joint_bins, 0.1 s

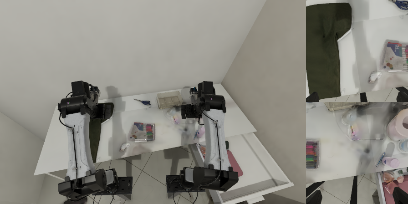R joints -7 76 93 -82 -5 -8, 277 -224 299, 43 3 -90, 3 -100 -2, 89. L joints 14 75 97 -83 6 11, 272 248 321, 48 2 -88, 2 -100 -2, 95. Camera -122 0 883, 64 -3 -77, -3 -100 2

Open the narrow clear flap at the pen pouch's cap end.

139 130 123 131 132 138 219 128 128 128 128 128 128 255
